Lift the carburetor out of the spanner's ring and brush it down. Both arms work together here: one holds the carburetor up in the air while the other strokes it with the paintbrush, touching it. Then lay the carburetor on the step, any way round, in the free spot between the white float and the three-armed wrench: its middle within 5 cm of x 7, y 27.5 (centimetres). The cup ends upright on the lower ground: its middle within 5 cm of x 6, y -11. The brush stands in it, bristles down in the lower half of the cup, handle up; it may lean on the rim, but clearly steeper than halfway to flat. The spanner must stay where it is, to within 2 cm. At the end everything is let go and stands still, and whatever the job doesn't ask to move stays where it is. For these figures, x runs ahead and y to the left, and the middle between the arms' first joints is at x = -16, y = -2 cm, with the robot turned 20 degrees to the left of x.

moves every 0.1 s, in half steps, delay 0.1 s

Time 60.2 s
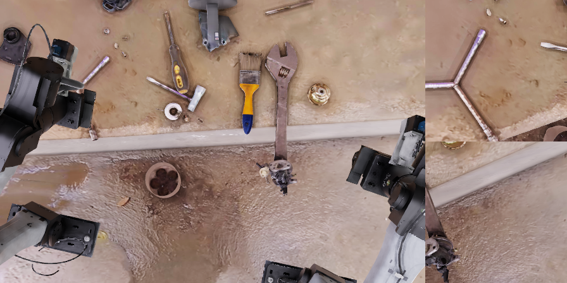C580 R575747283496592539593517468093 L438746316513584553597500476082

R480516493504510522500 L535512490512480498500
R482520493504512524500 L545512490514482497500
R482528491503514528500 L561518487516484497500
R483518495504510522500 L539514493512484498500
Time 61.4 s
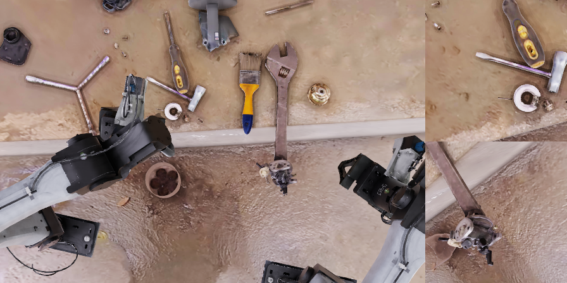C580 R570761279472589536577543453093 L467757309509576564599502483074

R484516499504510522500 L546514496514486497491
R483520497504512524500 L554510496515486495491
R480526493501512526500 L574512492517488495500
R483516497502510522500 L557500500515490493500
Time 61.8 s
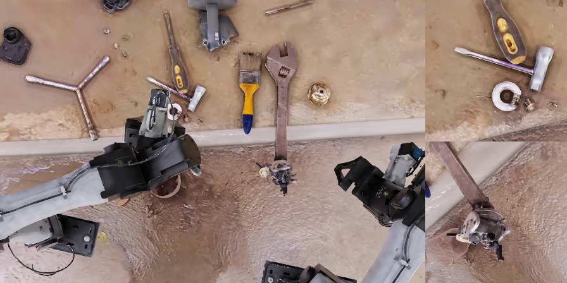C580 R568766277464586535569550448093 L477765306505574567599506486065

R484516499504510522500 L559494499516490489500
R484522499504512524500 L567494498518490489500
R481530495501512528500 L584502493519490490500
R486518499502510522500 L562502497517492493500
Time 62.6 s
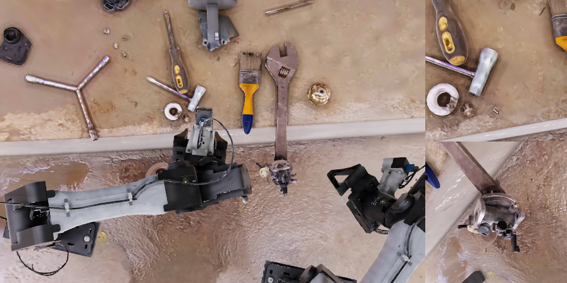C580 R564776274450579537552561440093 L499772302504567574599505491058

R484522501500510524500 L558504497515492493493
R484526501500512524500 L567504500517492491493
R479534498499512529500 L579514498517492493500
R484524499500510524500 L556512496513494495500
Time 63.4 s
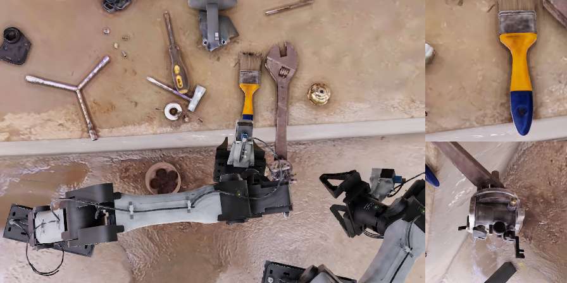C580 R560787274441570540534567434093 L516783302502561579600503495051

R473514509501506514500 L520510523510496498500
R474512515502502510500 L513502528509498494500
R472512511502502510500 L512504530507498495500
R474508511499502508500 L500510531507498503500
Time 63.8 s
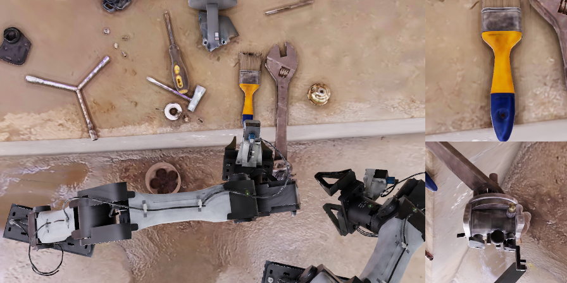C580 R558789275440568541532568434093 L519784304505560580600498496051

R477508508499502508500 L493518526505498507500
R481502508501502506500 L493518520506500509500
R483502505501502506500 L493520518506500509500
R481502508501500506500 L491520520506500509500
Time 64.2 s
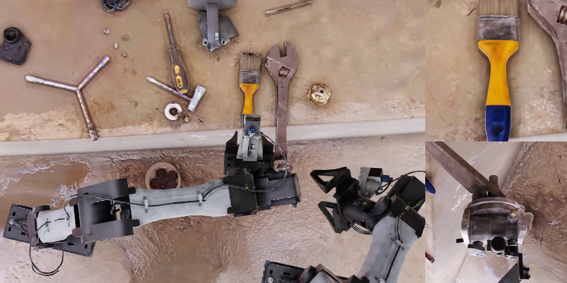C580 R556791276439568541531567433093 L519785306505559580600498496051

R481504508503500506500 L492520522506500509500
R481502508503500506500 L492520522504500509500
R482500503501500506500 L491516516504500509500
R486496503 L492512512503500508500
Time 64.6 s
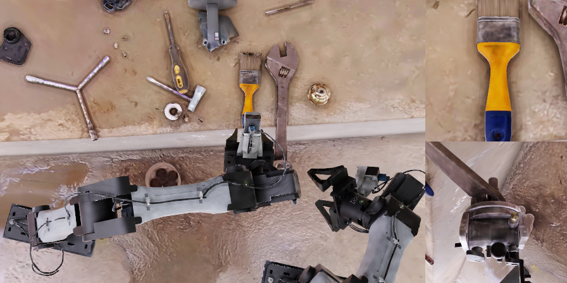C580 R555792277439568541530567433093 L519787308504559581600498496051

R488496502 L494510509503500508500
R490496502 L494510509503500508500
R490496502 L494510509503500508500
R490496502 L496508509503500506500
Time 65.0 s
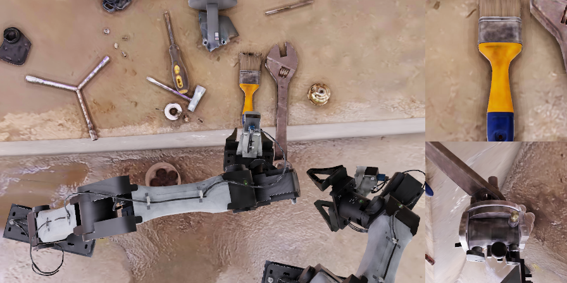C580 R555792277439568540530567432093 L519787308504559581600499495051

R490496502 L496508509503500506500
R490496502 L494508509503498506500
R492496503 L494510509503498506500
R494496503 L494510509503498506500
R496496501 L494508509503498506500
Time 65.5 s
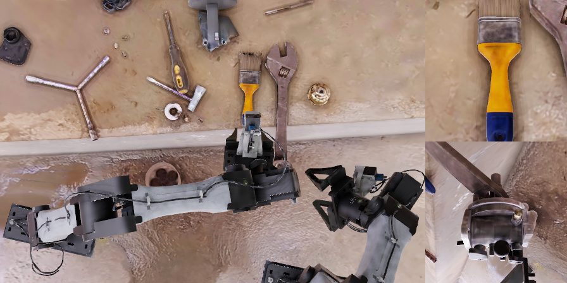C580 R554792277438567541529568433093 L519787308504559581600499495051

R498496500 L494508509503498506500
L494508509503498506500
L494508509503498506500
R483512507 L497522529503500506500
R468528514 L500532547505500505500
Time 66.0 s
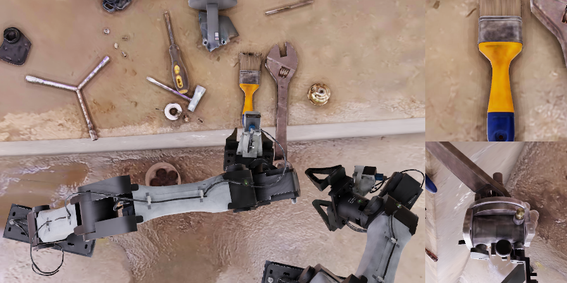C580 R553793278438567542531569435093 L519788309504559581600499496051

R454542515498504502500 L500544565503500506500
R450546513493508505500 L497552570502502510500
R464530505489510508500 L496540545500504510500
R472528503485510507500 L498536535498506511500
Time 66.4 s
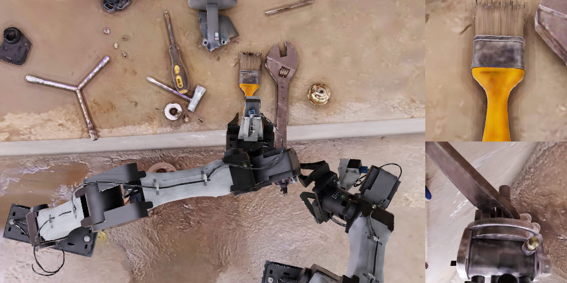C580 R545800281438565543531571437093 L519795321502557582600499498051

R477530510491508504500 L504534534498506509500
R474536513490506502500 L507538535499506506500
R477542508486508501500 L503538538499504506500
R486536503486508501500 L503524526499504504500
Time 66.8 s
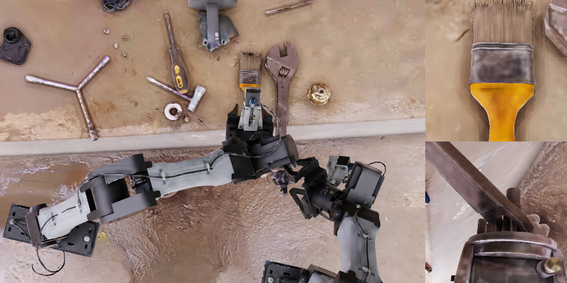C580 R541803284437564544531572438093 L520800327502557582600500497051

R490532502486508499500 L505518517499506504500
R492530503489506498500 L509514515
R493528505491506498500 L507516515
R494528503489506498500 L503518516
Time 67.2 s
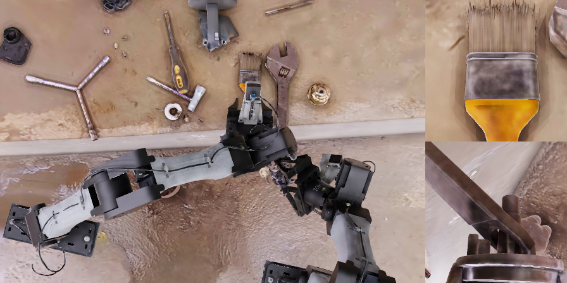C580 R538806286437564543529571436093 L520803330503557582600501496051

R498524500489506498500 L504514511
R500522502491506496500 L506512511
R498524502493504495500 L506510511
R497524505493504495500 L506512513
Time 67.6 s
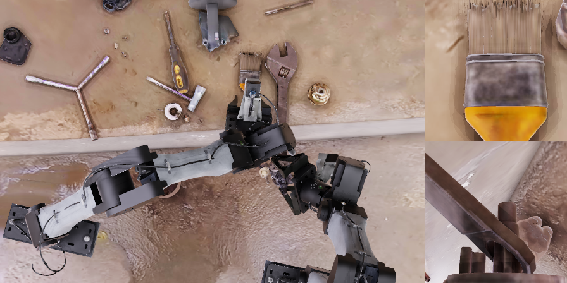C580 R537807287437565543529571435093 L520805331502557582600502496051

R500522500493504495500 L506508511
R504518499493504495500 L507504507
R508516497495504495500 L509500502
R508514499495504495500 L511496502
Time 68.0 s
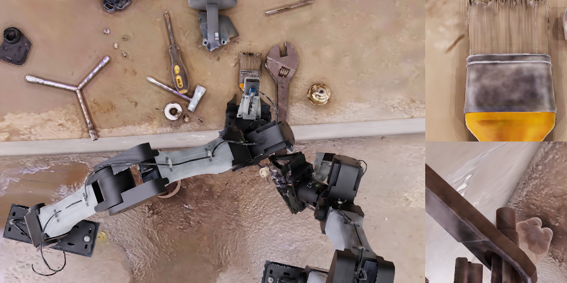C580 R536809287437565542528570434093 L519807332502558582600503496051

R508514499495504497500 L511496502
R508512499495504497500 L509496502
R506512499495502495500 L509496502
R506512499497502494500 L509496502
R508512499497502494500 L509496502
R508512499497502496500 L509496502
R508512499497502496500 L507496503
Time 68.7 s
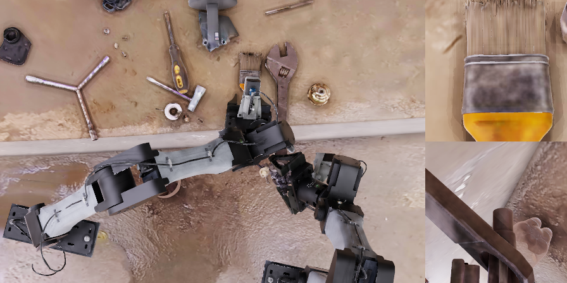C580 R536809287437565542528570434093 L520807332503558581600502495051

R508512499497502494500 L507496503
R506512499497502494500 L506496501
R508512499497502494500 L504496501
R508512499497502494500 L504496501
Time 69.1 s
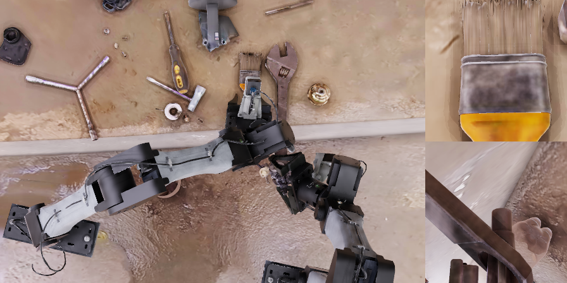C580 R536809287437565542528570434093 L520806333503558581600502495051

R508510501497502496500 L504496501
R508512501497502494500 L504496501
R508512499497502494500 L504496501
R508510501497502494500 L504496501
R508510501497502494500 L504496501
R508510501497502494500 L502496502
R508510501497502494500
R508510501497502494500
R506510501
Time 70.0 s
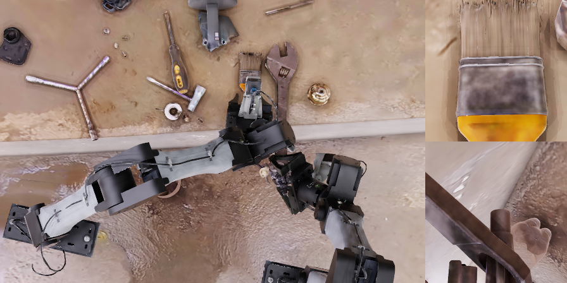C580 R536809287438566542528569434093 L520806333503558581600502495051

R504506501
R502502502
hold
hold
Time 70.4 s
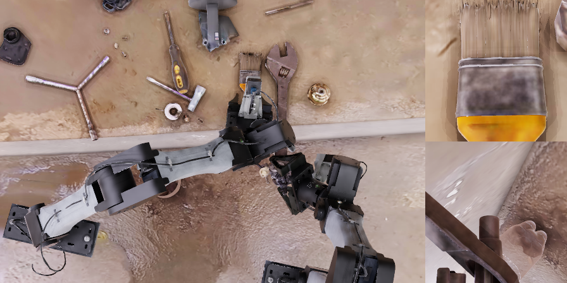C580 R536810287439567542529568433093 L520806333503558582600502495051

hold
hold
R500500502500500500460 L500500500500500500460
R500500502500500500460 L500500500500498500460
R500500502500500500460 L500500500500500500471
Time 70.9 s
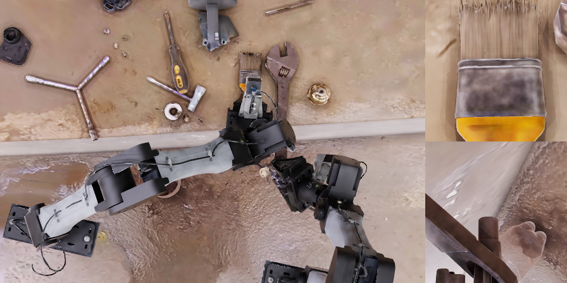C580 R536810287439567542529569433056 L521806333504558582600502495019

R502504498498500500460 L500500498500500500482
R502504498498500500460 L498500498500498500482
R502504498500500500460 L498500498500498500482
R502504498
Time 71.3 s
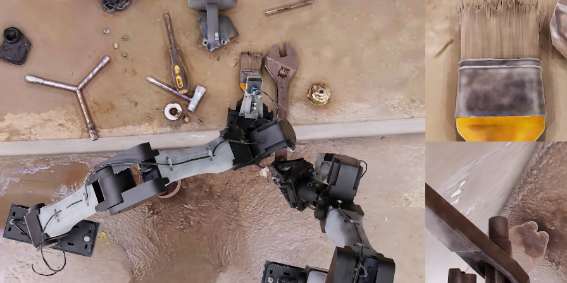C580 R536810287439567542529569434055 L521806333504558581600502494019

R502504498
R502504498
R502504498
R501504496
R502504498
R502504498
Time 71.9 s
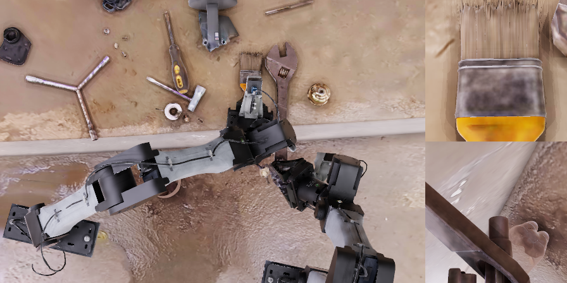C580 R536810287438567542529569434055 L521806333503558581600502495019

R502504498
R502504498
R501504496
R502504498
R502504498
R504504497
R503504495
R501500496490502500490 L500492498
R501494496482502501490 L500482498
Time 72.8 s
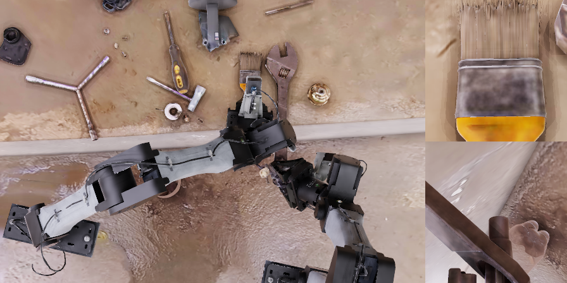C580 R536810287438566542529569434055 L520806333503558581600502495019

R504486499474502501490 L500472498
R503480504470502502490 L502462498
R502476510468502504490 L500452498501504496490
R501472516468500504490 L497442496501506494490
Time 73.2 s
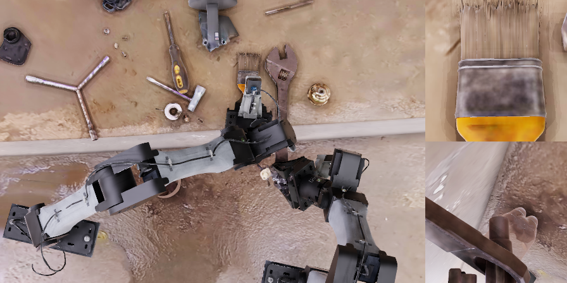C580 R537808285438574526528552419055 L519806332501559581600505496019

R498470521469500506490 L491434494501514494490
R498468523472500505490 L486428490499520494490
R496468523479500506490 L480430490497526496490
R496466523485500505490 L474434491496530501490
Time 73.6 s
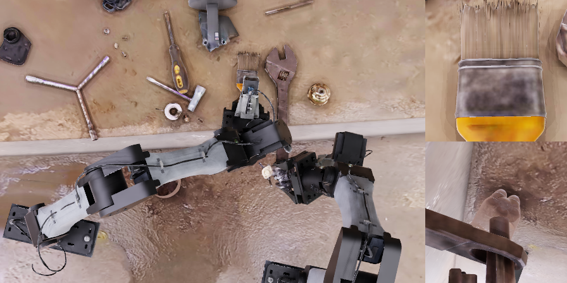C580 R537806285436576511527536411055 L518800331507558581599502490019

R495454519492500503490 L468440492496532503490
R495444515497502505490 L470442489496534503490
R493434516505500503490 L471444487496536503490
R491426516510500500490 L473444487496538503490
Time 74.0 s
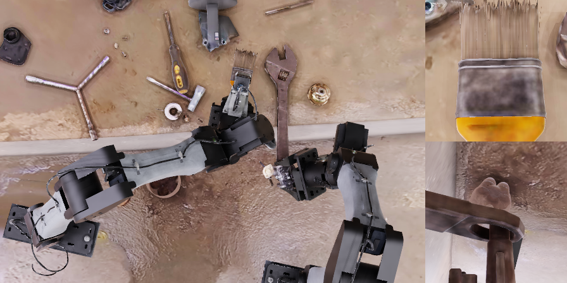C580 R538802285435576504527527408055 L512794330517560578597503477019

R488430523525494493490 L473444487496538503490
R486438533536490487490 L473444485496538503490
R483448538542486484490 L474446482496538501490
R483454540545484481490 L476446482498540498490
